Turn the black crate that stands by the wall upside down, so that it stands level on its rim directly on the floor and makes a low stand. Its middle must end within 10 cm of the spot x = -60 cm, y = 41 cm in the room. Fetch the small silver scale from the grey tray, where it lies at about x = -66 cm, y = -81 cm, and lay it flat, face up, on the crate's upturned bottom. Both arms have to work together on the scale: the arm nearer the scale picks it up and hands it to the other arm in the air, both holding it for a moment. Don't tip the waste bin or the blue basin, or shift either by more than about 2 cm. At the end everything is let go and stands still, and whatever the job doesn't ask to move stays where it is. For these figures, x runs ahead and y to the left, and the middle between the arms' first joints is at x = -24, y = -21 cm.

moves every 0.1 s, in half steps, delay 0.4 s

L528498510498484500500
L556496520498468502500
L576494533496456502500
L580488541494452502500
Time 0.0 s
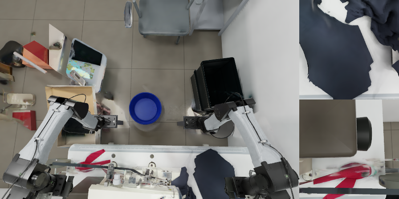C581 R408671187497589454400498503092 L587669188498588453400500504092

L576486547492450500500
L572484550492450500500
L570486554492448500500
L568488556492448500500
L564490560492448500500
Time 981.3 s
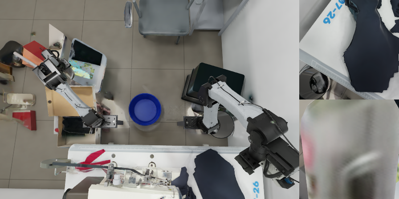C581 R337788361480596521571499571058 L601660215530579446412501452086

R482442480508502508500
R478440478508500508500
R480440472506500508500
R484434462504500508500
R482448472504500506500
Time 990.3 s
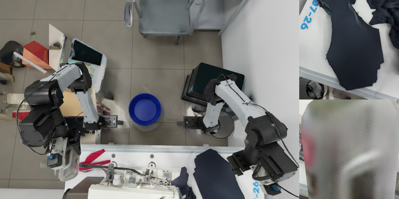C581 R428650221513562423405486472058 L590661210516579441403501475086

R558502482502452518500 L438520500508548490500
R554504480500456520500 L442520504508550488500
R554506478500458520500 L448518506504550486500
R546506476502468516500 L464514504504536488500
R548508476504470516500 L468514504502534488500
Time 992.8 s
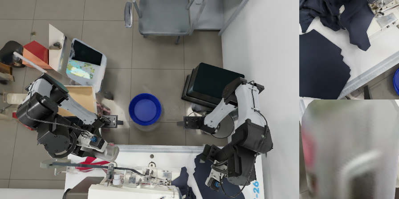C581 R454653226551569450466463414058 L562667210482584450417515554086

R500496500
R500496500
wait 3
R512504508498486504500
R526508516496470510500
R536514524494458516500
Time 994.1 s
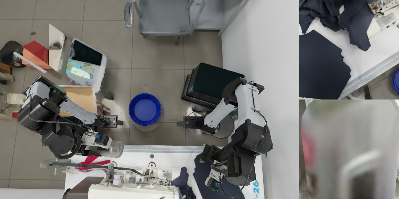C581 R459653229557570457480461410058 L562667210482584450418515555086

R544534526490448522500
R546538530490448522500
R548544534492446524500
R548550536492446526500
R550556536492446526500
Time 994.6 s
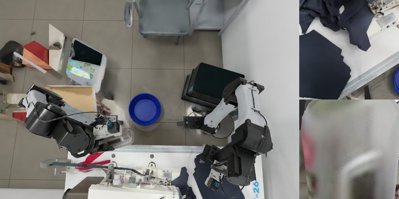C581 R468656234560574471512455411058 L562667210482584450418515555086

R550558538494446526500
R550564542494446526500
R548564546494446526500
R546568550496446526500
R546576550496446526500
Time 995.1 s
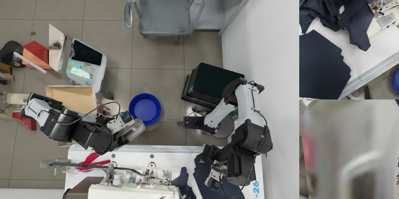C581 R479662240557581486545455423058 L562667210482584450418515555086

R528560536498462520500
R522562536498462520500
R524564540498460522500
R520562538500464520500
R520572542500464524500 L488502506500512496500
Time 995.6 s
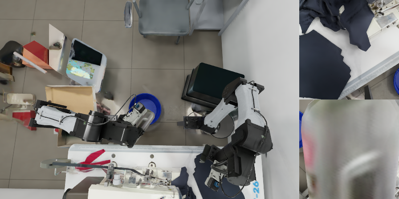C581 R491672249548588500572461443058 L562667210482584450418515555086

R520576544500462524500 L476506510498526492500
R516570542500464522500 L476508512498528492500
R512580544500462524500 L478510512498530490500
R510582546502462524500 L476508516496534490500
R506578546502462524500 L476506516496532490500
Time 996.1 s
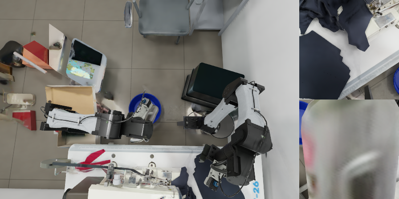C581 R498681255539592507585467459058 L560667210480584450420515558086

R502584548502462526500 L478504516494532490500
R498588550502460526500 L476506518494534490500
R494582550504462524500 L480506516494532490500
R486586550504462526500 L480506518494534490500
R482588552504462526500 L480506518494534490500
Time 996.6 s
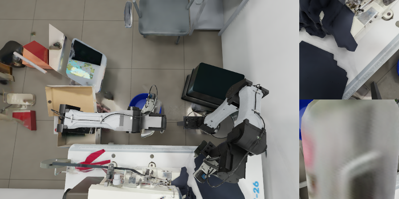C581 R504693262528595513594476476058 L555669212476585454433519571086

R480584550504464526500 L480506518494532492500
R474588550504462528500 L480506520494534492500
R470588550506462526500 L480508522494534492500
R466584548506462526500 L480506522494534492500
R464560534504472522500 L472512528496538492500
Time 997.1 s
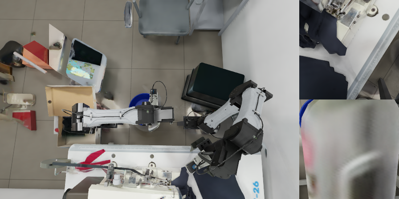C581 R508708271513598518599487498058 L550671216470586459453524585086

R466536520504482516500 L464516536498544492500
R470518510504490512500 L452526544508540494500
R468516508504492512500 L444530550518532498500
R468516508504492512500 L452526544520522500500
R468516508502492512500 L452532544532504500500
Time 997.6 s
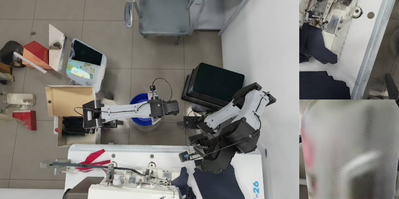C581 R508721279500598519599497516058 L545673220466587464475528593086

R474512506502494510500 L448536546542492500500
R482506506502496506500 L448536546546478500500
R488504502 L454534542548470500500
R492502502 L460530538548464498500
L466524536546460498500
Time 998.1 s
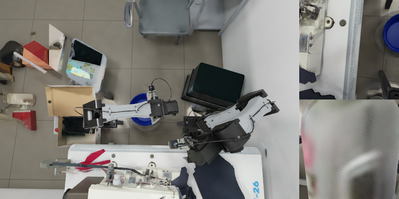C581 R506723280498598520598498518058 L535678229462590479494520598086

L468522534544458496500
L470522532542458494500
L472522530542456492500
L472522530540456492500
L474522528538454490500
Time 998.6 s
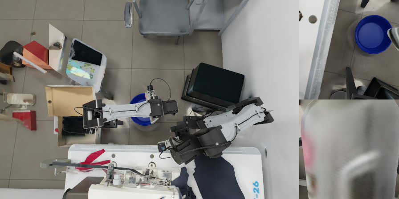C581 R504724281495598521598500520058 L527686235467594498478494597086

L476522528538454488500
L478520526538454486500
L478520526538454484500
L480520526536454484500
L480518526534454482500
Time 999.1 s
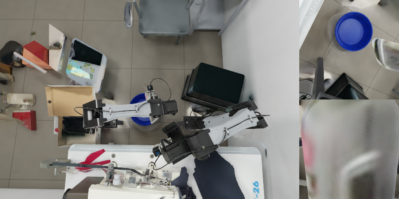C581 R504724281495598521598501520058 L522690239471595510456477587086

L480518526534454482500
L480520526534454480500
L480518526532456480500
L480518526532456478500
L482518526532456476500
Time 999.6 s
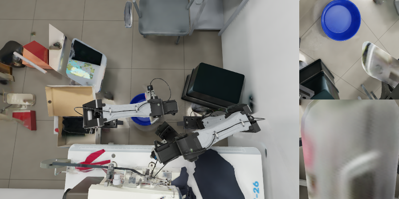C581 R504724281495598521598501520058 L518694243476595521432468566086

L482518526532454476500
L482516526530454474500
L482516526530454474500
L482518526528456472500
L482516524528456472500
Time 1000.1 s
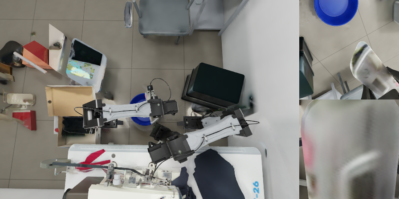C581 R504724281495598521598501520058 L515698247482593533412469538086

L488510520522468478500
L488508518520470480500
L488506518518472482500
L488508518518472480500
L488510518518470480500
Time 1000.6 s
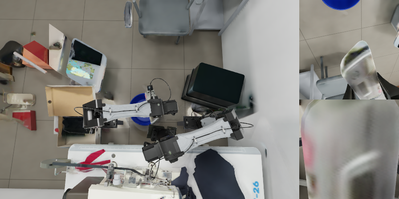C581 R504724281495598521598501520058 L512702251487590542402481510086

L488510518518470478500
L488510518518470478500
L492508516514478482500
L494504512510486488500
L496502508508492492500
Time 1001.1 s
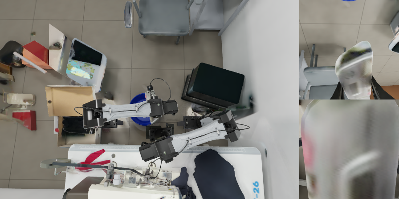C581 R504724281495598521598501520058 L510704253489587548401491493086

L496502506508494494500
L496500506506496496500
L498500506506496496500
L498498504504496498500
hold
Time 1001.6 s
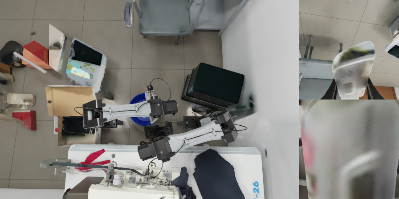C581 R504724281495598521598501520058 L509705254491586550401499483086

hold
hold
hold
hold
L496512508
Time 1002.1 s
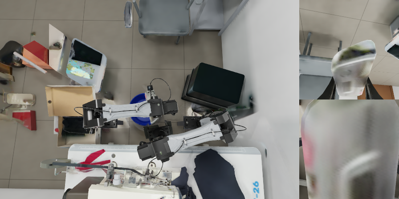C581 R504724281495598521598501520058 L508705255491585552402501481086

L494526516
L496546528
L502554534
L506540526502498494500
L506532522502498494500
L502530520
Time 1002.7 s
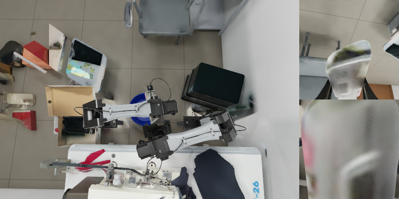C581 R504724281495598521598501520058 L507706256489585552402499481086

L504532520
L506528516
L506524512
L506522512
L506522512
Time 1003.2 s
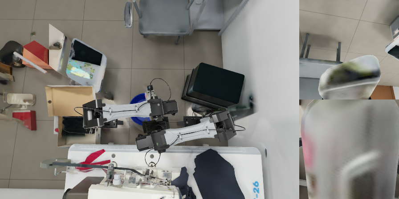C581 R504724281495598521598501520058 L506714261490585552402499482086

L506522512
L506522510
L506522510
L506518508500500496493
L506512506500500498493
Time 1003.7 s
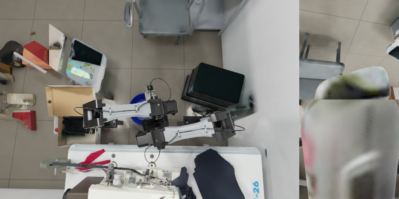C581 R504724281495598521598501520058 L505718264490585552402500482086

L506510504500500498486
L508508502500500498486
L508508502500500498486
L508508502500500498486
L506504502500500500486
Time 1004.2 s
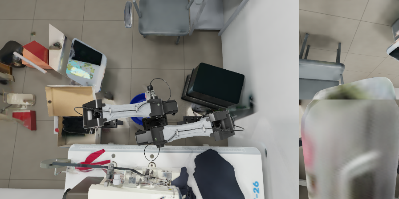C581 R504724281495598521598501520058 L505720265490585552402500481078

L502500500500500500486
L500500500500500500486
R504498498 L500500500500500500493
R504498498 L500500500500500500493
L500500500500500500493
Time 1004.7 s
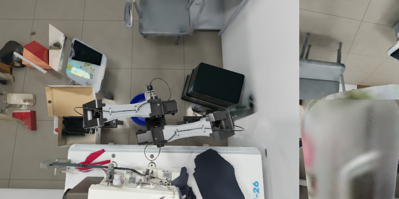C581 R504724281494598521598501520058 L506721265491585552402502481056

hold
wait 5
R502498500500500500530
R502498500500500500530
R502502500500500500517 L498496502
R498510500 L494490506506500504490
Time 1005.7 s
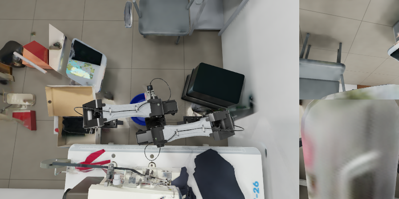C581 R504724281494598521598501520058 L506721265491585552402502481056

R496512500 L494488508506500504490
R496512500 L494488508506500504490
R496500506 L494490506506500504490
R494490512 L494490504
R494466524 L494492502
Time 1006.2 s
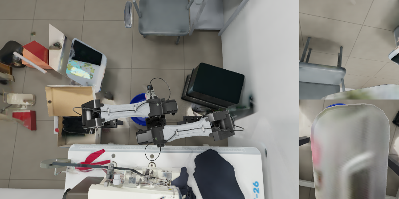C581 R504722281497598521598499520087 L507722264493586550402502481056

R496446538 L496494500
R496434544 L496494498
R496430546 L496496498
R498444536 L496496498
R500458528 L496496498
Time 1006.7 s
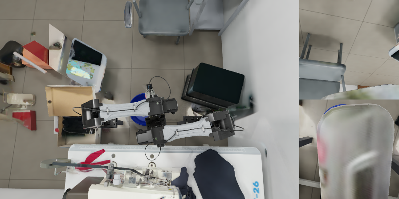C581 R503720282495598521598501520087 L507722265492585552402502481056

R498482516 L496496498
R498496510 L496496498
R498502506 L496496500
R498502506 L496496500
R498502506 L498496498
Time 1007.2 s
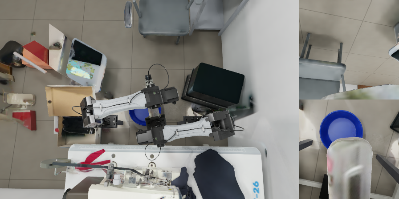C581 R503707289496598521598499521087 L506722265492585553402502481056

R500504506
R500504502
R500504500
R500506500
R502506500
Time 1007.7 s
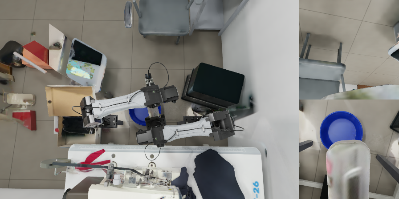C581 R503705290496598521598499520087 L506721265492585553402502481056

hold
hold
hold
hold
R488478494498514494500
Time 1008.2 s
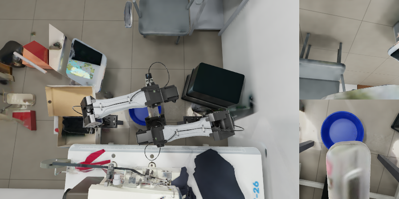C581 R502706290495598521598501520087 L506721265491585553402502481056

R474458488498526488500
R462440480496538482500
R452430474496544480500
R456444474498542482500 L498474484494498508490
R460464474498538488500 L496448468490496516490
R464476476498536490500 L492428454486496526490
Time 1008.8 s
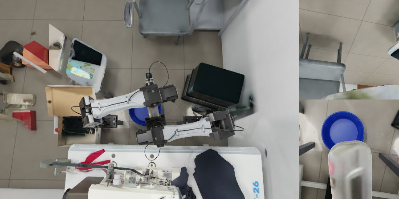C581 R501703290498598521599499513087 L506721265491585553402502481056

R476484480498528492500 L492444458488496522490
R476482480498526490500 L500448456488496518490
R472480478500526490500 L510450456486496516490
R468478478500530488500 L512436448482494520490
R474482480500524490500 L506446458484496518490
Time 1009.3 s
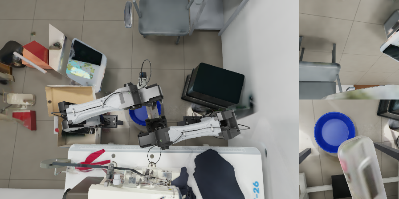C581 R494692286513597521599489490087 L505713262482585549402491480056

R474484480500524490500 L508446456484494518490
R472488478502526490500 L516448454482494516490
R468484476502530488500 L524440446478492518490
R476486480502524488500 L514450458480494516490
R476488480502526490500 L518454454478492516490
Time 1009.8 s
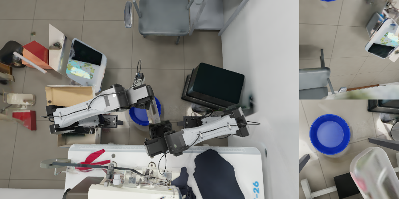C581 R490687284522596520596483476087 L507700255470586542405476479056

R474492478504528490500 L526456450478490514490
R468490476504530488500 L534450440474488514490
R466484474506532486500 L536444438470488516490
R466486472508534486500 L540446436466486516490
R470490472508534488500 L540456440468486510490
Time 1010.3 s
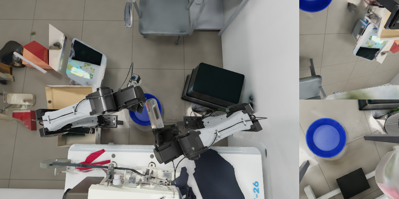C581 R485683281530593519590479462087 L511689248458585531410463479056

R470494472510534488500 L544458438466484508490
R470494472512534488500 L546458436464484506490
R472496474510532488500 L544466440468484504490
R484500480506524492500 L550466442466482500490
R496506486502516496500 L554466440464480498490
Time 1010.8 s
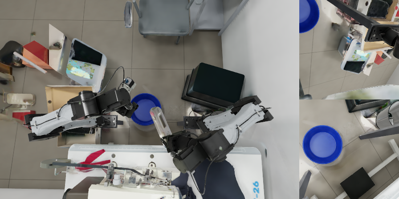C581 R478679277541589519579475445087 L519677238445583513417448480056

R502510490498510498500 L548472444466482496490
R502512490496506500500 L554472442464478494490
R500512490496504500500 L562474442464476492490
R500510490 L556478446470476490490
R502508492 L562478448470474488490
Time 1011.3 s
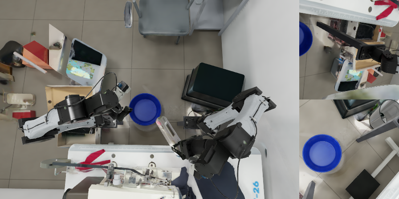C581 R474676275549585519570475433087 L529668230440580490422440483056

R502504494 L568478446472470486490
R500502496 L560484450476472486490
L566484452476468484490
L574484453478464482490
L564490456482468484490
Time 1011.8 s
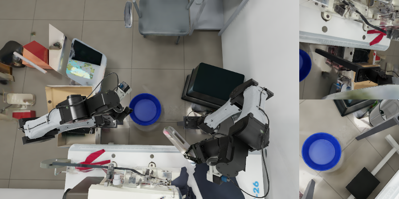C581 R474678274548586517569474433087 L540662224443576468424437485056

L570490456482464482490
L580490459484458480490
L594490459486448478490
L600490461488446478490
L602496465494444480490
